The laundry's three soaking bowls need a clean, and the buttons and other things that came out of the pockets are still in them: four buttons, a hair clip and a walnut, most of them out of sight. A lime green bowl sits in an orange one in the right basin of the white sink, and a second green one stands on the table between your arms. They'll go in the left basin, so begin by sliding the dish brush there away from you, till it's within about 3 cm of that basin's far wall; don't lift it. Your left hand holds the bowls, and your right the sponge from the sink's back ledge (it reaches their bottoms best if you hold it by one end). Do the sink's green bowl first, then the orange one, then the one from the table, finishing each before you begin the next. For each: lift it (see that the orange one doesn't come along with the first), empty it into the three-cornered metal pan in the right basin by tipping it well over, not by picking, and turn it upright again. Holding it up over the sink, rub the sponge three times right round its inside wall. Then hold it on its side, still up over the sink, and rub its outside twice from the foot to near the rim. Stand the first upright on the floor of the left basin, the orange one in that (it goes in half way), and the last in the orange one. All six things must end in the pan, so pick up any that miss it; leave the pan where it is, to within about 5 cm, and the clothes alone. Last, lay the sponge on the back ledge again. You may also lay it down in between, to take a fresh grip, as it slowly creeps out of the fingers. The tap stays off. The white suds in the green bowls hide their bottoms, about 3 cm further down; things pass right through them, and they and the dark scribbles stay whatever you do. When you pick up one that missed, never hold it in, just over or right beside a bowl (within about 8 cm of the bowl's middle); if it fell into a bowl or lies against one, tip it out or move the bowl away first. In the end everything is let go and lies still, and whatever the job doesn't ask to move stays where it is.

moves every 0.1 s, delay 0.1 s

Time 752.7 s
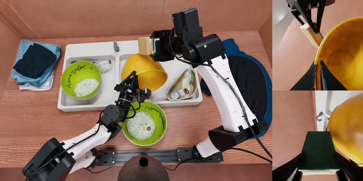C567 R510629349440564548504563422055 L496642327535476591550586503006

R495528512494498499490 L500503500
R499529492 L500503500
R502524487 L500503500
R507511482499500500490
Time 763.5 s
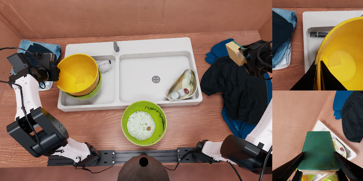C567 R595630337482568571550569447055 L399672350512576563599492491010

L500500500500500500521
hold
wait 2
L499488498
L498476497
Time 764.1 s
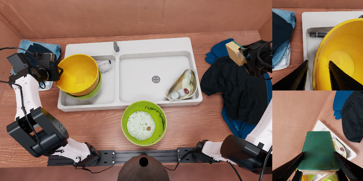C567 R595630337482568571550569447055 L399672350513576564599492490036

L500461496501501502500
L500448499504502504500
L512453493504505504515
L523457488505507504515
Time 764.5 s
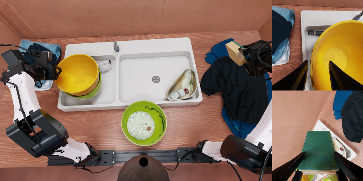C567 R595630337482568571550569447055 L400667347515579560599488491036

L522465490506506504507
L528471490507508504500
L538481486505510503500
L546490481503512502500
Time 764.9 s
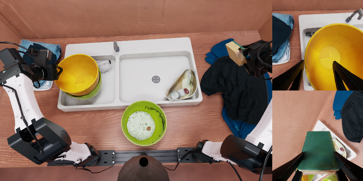C567 R595630337482568571550569447055 L404659344516578561599490487051

L548491479503513502500
L547492478503513501500
L547493478502513501500
L536494483502510501500
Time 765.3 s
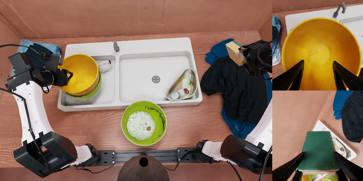C567 R595630337482568571550569447055 L419659337523577559596491474051

L536494483502509501500
L539496481502510501500
L545496478502511501500
L534495482502509501500
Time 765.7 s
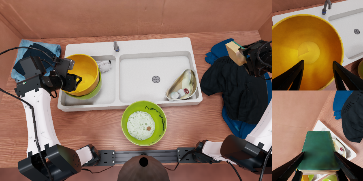C567 R595630337482568571550569447055 L431659332529577557593492465051

L533498482502508500500
L536502481501509500500
L543503478501510500500
L532498484502507501500
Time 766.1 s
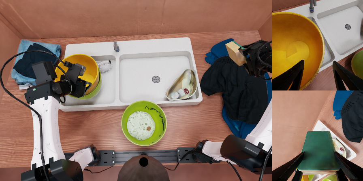C567 R595630337482568571550569447055 L442660326535577554589492455051

L529501484502506501500
L530507483501506501500
L536512479500507500500
L526507485501504500500
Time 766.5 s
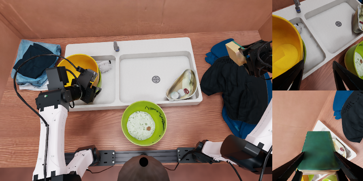C567 R595630337482568571550569447055 L453662320540576551583492445051

L525508485501504501500
L528511484501504501500
L533516480500506501500
L523511485500503501500
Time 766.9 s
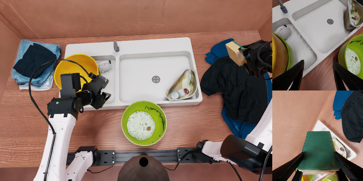C567 R595630337482568571550569447055 L464667315545576548578493438051

L523511485499503501500
L526513485500503501500
L528514482500504501500
L520511486500502501500
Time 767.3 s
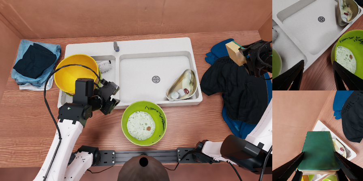C567 R595630337482568571550569447055 L474672310549576543572493431051

L516508489500500501500
L514507491501500501500
L512507491501500501500
L509505493501500501500
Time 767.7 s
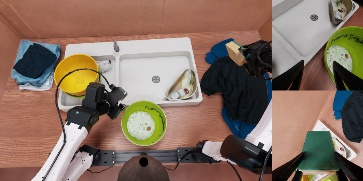C567 R595630337482568571550569447055 L480675307551576540569493428051

L508503495
L507502495501499500500
L504501496
L504501496501499500500
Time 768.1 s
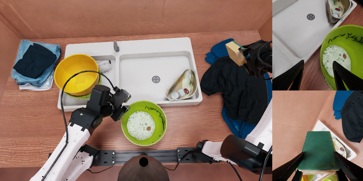C567 R595630337482568571550569447055 L483677305551576539567493426051

L505501497
L506502496502500501500
L504501496
L501499498
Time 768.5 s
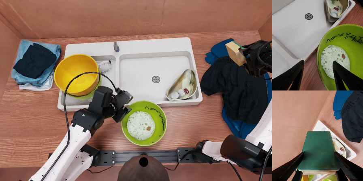C567 R595630337482568571550569447055 L485678304552576538566493425051

L500498500
L499498500
L500497499
L500498499
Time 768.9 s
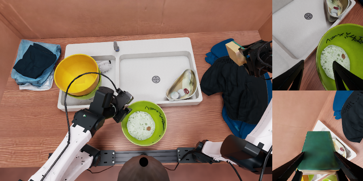C567 R595630337482568571550569447055 L486679304552576539566493425051

L500498500
hold
hold
hold
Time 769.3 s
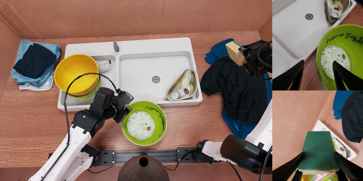C567 R595630337482568571550569447055 L485678303551576540567494426051

hold
L504509502
L508518504
L509528504499500499500
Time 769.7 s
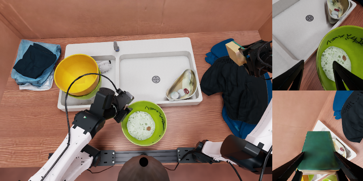C567 R595630337482568571550569447055 L487679304552575542567495426051

L509534504497499500500
L505531502496499501500
L503525500496499502500
L501515500497499501500
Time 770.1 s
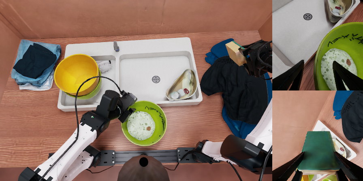C567 R595630337482568571550569447055 L490687306553574542567495426051

L500509500
L499506500
L499505500
L499505500
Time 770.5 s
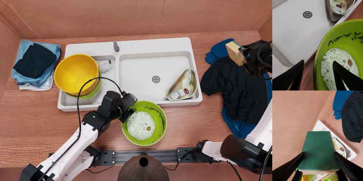C567 R595630337482568571550569447055 L490689306552574542567494426051

L500505500
L500504500499500501460
L500502500499500501460
L500501500500500500470
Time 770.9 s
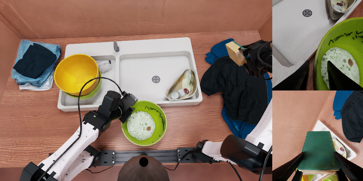C567 R595630337482568571550569447055 L490690306552575541567494426021

L500500500500500500488
hold
hold
hold
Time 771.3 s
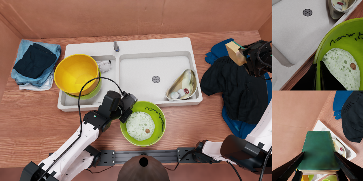C567 R595630337482568571550569447055 L490690306551575541568494427005

L500492500
L500484500
L500468500
L502452504
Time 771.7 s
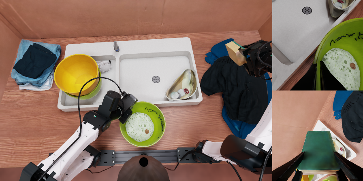C567 R595630337482568571550569447055 L489691304550578538568493427005

L506435509506501496496
L508425512509501495496
L507436510508501495496
L505450508507501496496
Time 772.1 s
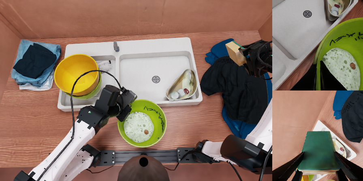C567 R595630337482568571550569447055 L489677304549579537568492427005

L504467506506501496496
L504476505505501497496
L504480504505501497496
L504481504505501497496
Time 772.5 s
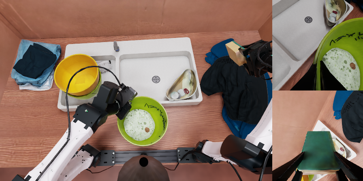C567 R595630337482568571550569447055 L489672305549578538568493427005

L503481505505501497496
L503481505505501497496
L503483503504501497496
L502489501503501498496
L501494499
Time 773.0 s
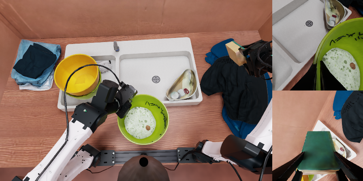C567 R595630337482568571550569447055 L490668306551576540568494427005

L501498499
hold
hold
hold
L510493509504502502496
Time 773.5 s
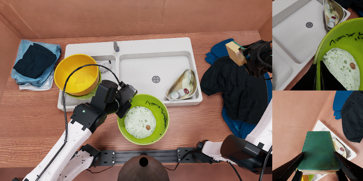C567 R595630337482568571550569447055 L490667306551575541567494426005

L519487520509504504496
L517489520508503504496
L517493523509503507496
L519493525511503508496
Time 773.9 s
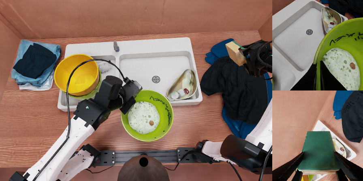C567 R595630337482568571550569447055 L495662310553573544564500423005

L522490529513503508496
L522489530514503509496
L524489531514504510496
L525489531515504510496
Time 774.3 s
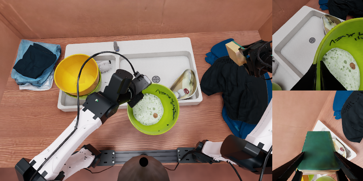C567 R595630337482568571550569447055 L504657318553569550558513420005

L525489531515504510496
L526489531516504511496
L525489530516504510496
L526491530516504510496
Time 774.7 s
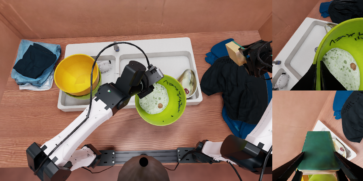C567 R595630337482568571550569447055 L514651326552564556551529419005

L526492531516504511496
L525493529515503510496
L526495529516504511496
L528495529517504511496
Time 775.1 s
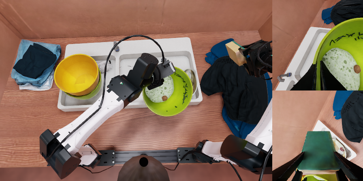C567 R595630337482568571550569447055 L524647334553559562542545421005

L525497527516503510496
L526499527516504511496
L528500528517504512496
L525501525516503510496
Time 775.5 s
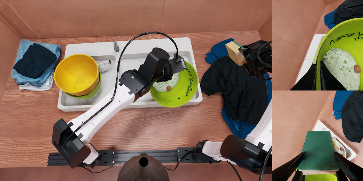C567 R595630337482568571550569447055 L533643341554552566533559427005

L526503525516504511496
L529503527517504512496
L525503525515503510496
L526506524516503511496
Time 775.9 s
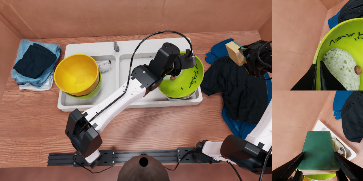C567 R595630337482568571550569447055 L543641349556544570523573436005

L529507525518504511496
L525506522515503510496
L525511519516504512496
L528511520518504512496
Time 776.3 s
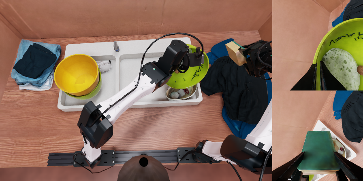C567 R595630337482568571550569447055 L553641355559536572514584447005

L528510512522506511496
L524515501522506511496
L517518486522506511496
L511528477520505512496
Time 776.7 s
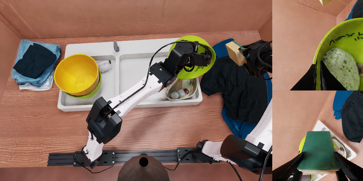C567 R595630337482568571550569447055 L562637357565519574508595468005

L505532470518505513496
L500519467520505510496
L496502466521505506496
L493492465522505504496
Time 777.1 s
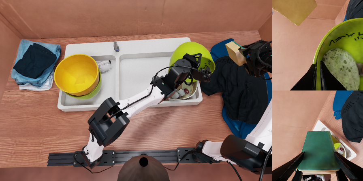C567 R595630337482568571550569447055 L566648348570510571498599487005

L492492464522505503496
L492498463522505503496
L492505463521505503496
L491510464520506504496
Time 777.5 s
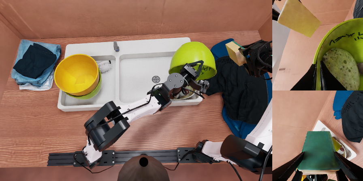C567 R595630337482568571550569447055 L565645337575492566500599511005

L490511465520506503496
L489509468519505503496
L492509475514503503496
L493513479511503504496
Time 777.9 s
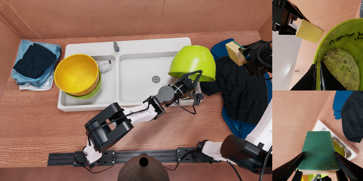C567 R595630337482568571550569447055 L563646328579478557503595532005

L493513482510502502496
L493515484508502502496
L495520487506501504496
L497524490504501505496
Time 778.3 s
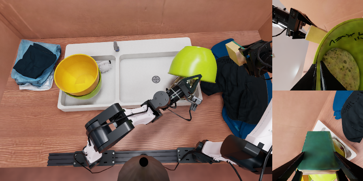C567 R595630337482568571550569447055 L561644322581470550507590543005

L497524491503500504496
L497525491503500504496
L497530491503500505496
L498530493502500505496
